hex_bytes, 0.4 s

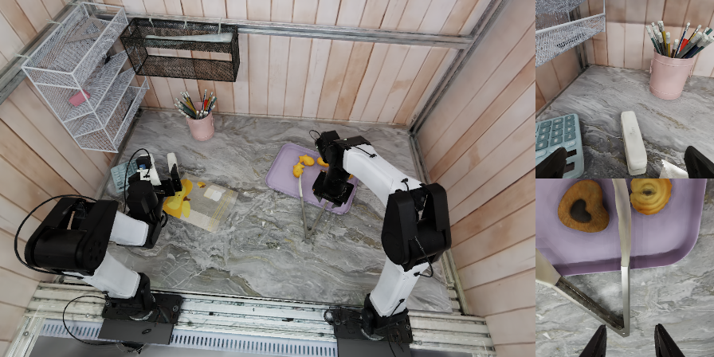R 196 750 419, 0 100 -2, 87 -1 -49, 39. L -325 722 512, -12 18 98, 99 -2 13, 93. Camera 842, 2 83 56, 100 -2 0

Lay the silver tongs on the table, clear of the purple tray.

7D37EBA5F80B7F97F6AEA800800800800800800000
